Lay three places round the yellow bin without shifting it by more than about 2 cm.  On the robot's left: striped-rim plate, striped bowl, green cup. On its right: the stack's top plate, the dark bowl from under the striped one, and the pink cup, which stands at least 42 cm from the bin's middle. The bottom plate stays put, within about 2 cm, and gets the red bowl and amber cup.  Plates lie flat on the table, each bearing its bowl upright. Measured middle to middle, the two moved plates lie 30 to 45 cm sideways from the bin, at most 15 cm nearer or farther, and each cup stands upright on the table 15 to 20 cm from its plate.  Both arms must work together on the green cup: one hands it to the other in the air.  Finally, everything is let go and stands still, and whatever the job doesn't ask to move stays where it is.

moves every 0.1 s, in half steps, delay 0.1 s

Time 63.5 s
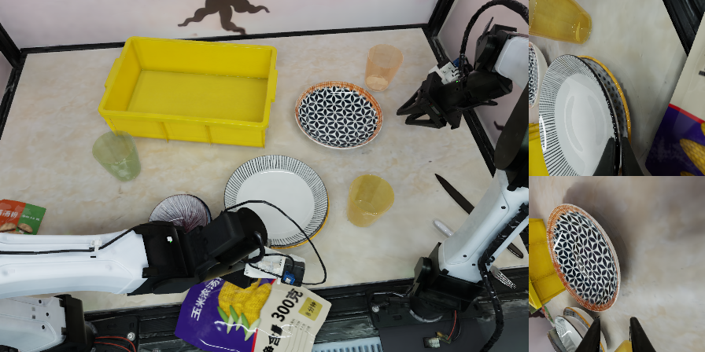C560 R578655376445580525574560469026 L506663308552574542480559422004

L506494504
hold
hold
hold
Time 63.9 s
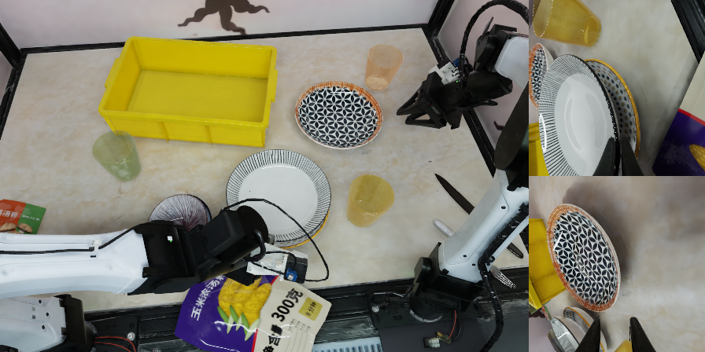C560 R578655376445580525574560469026 L507661309554572544482561423004

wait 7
L498484498
L498466498
L496422498500496500496
L492386497500490500496
L447382510500482502496
L398400524498474506496
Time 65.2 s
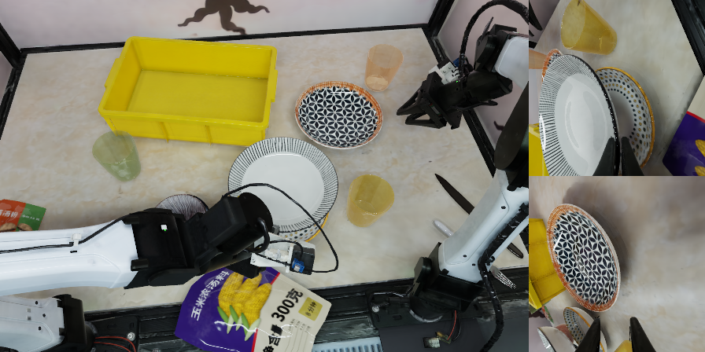C560 R578655376445580525574560469026 L510648310556569546485562423004

L340456537495468514496
L310504546492466521496
L304534546490470523496
L309554534488478523496
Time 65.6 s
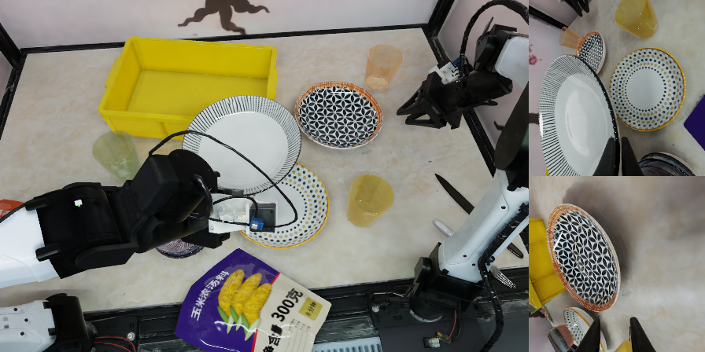C560 R578655376445580525574560469026 L491631318551564557503565424004

L321560525484486523496
L334554520485492517496
L348548518485498513496
L358544514485502509496
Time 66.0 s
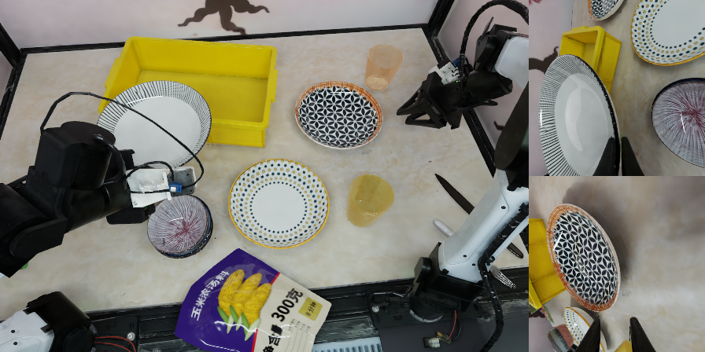C560 R578655376445580525574560469026 L458633328533567566517565426004

L370540513486508505496
L382536514486512501496
L392528521488516495496
L397514530493516491496
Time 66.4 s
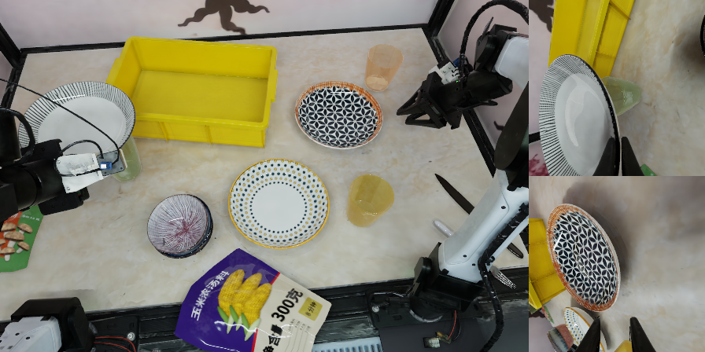C560 R578655376445580525574560469026 L427637334516573566526562426004

L400504540503516488496
L400504546509512489496
L420544544511510487496
L438578543513506487496
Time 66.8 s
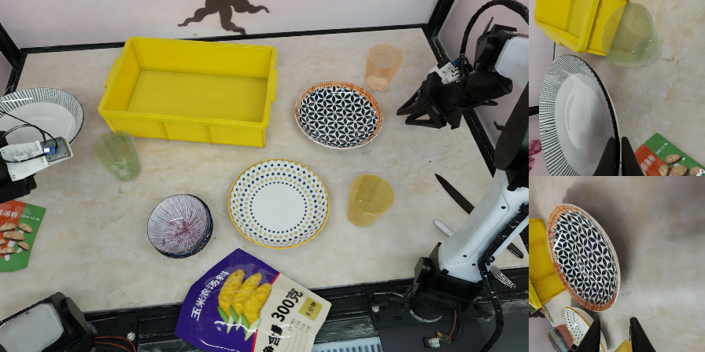C560 R578655376445580525574560469026 L402642339509577563532557424004

L481604533513506485496
L512622521513506483496
L531608513512508481496
L533584513513508483496
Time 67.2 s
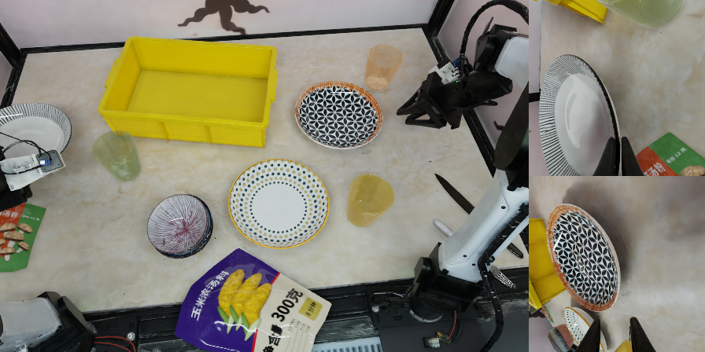C560 R578655376445580525574560469026 L393658342505577563534558426004

L529550518515508485496
L529532516515510485496
L531524513513510485496
L536528505507510483496
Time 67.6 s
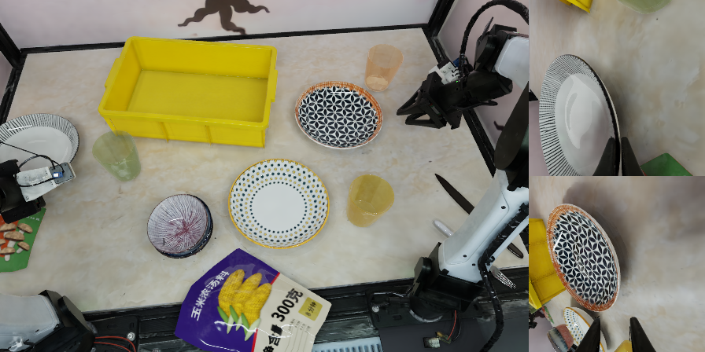C560 R578655376445580525574560469026 L392667344504575566534561428004

L540530497506510480496
L543530493502512478496
L543526491502512478496
L543522491502512478496
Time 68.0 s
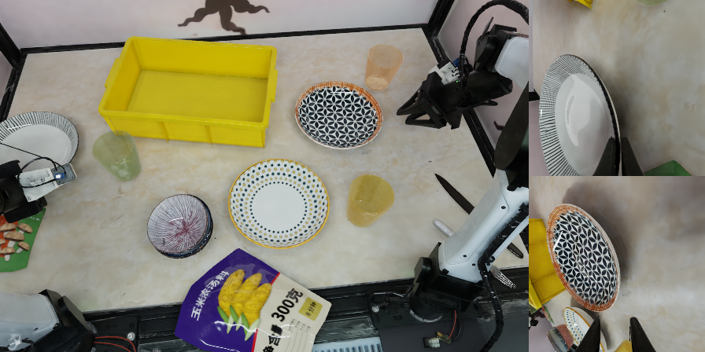C560 R578655376445580525574560469026 L391668345503574567534562430004

L543518491502512478496
L545518492502512478496
L545518490502512478496
L545520490502512478496
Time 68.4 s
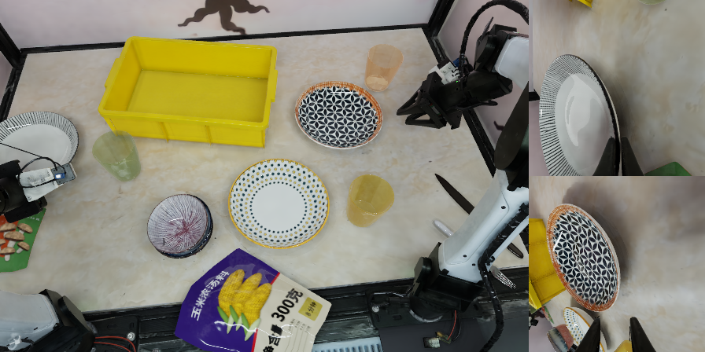C560 R578655376445580525574560469026 L391669345503574567534563430004

L543516491502512478496
L539510495502510480496
L533508493499508484496
L525508492499506486496
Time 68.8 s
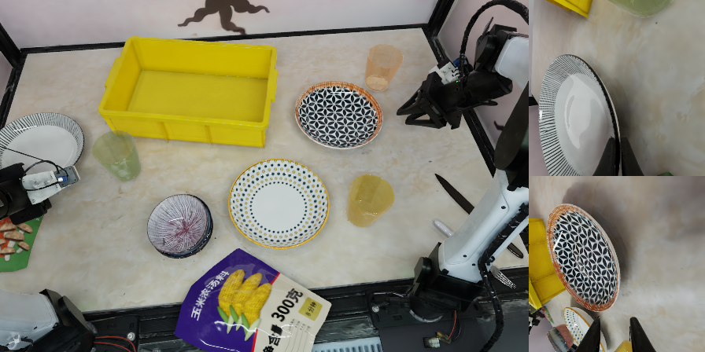C560 R578655376445580525574560469026 L394670345508573568535562430004

L519506494499504490496
L512506495497502494496
L506504495
L504504494
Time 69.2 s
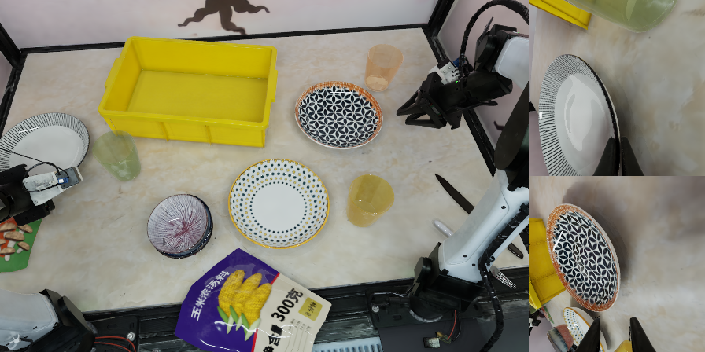C560 R578655376445580525574560469026 L396670345512572569536562430004

L502504494
L502504494
L502504494
L502504494
L502504494
L502504496
L502504496
L500504496
L500504496
L498504496
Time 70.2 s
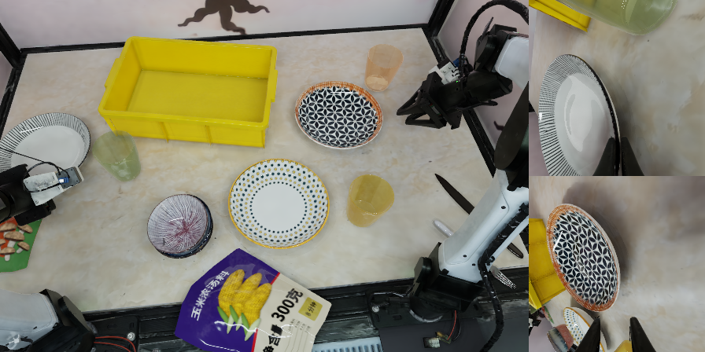C560 R578655376445580525574560469026 L397670345513572569536561429004

L498504496
L498504496
L498504496
L498504496498500500523
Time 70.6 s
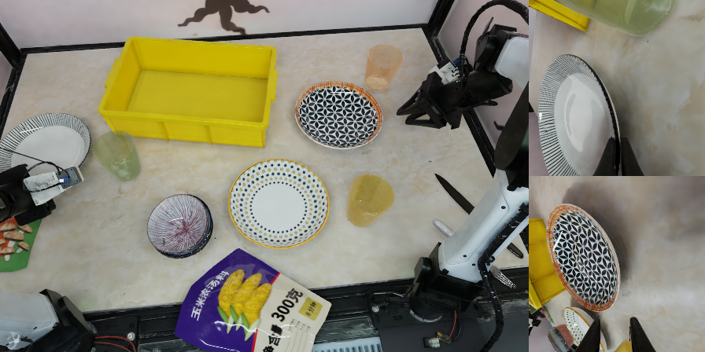C560 R578655376445580525574560469026 L397670345513572568536561429004

L498504496498500500523
L498504498498500500517
L494498501
L492496505
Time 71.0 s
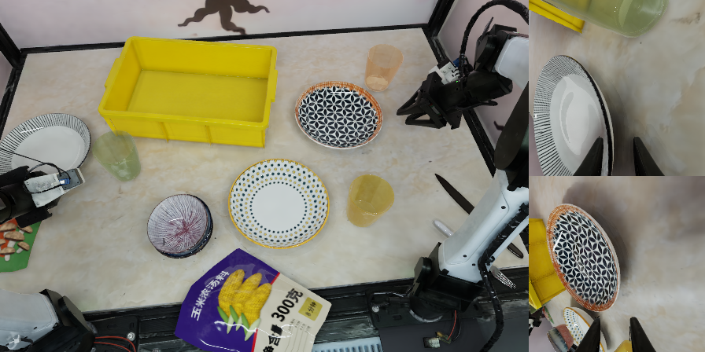C560 R578655376445580525574560469026 L398671344514573567536559428026

L494498505
L493486491
L492474477
L520458449500506502500
L548446428498514502500
L600454412490528499500
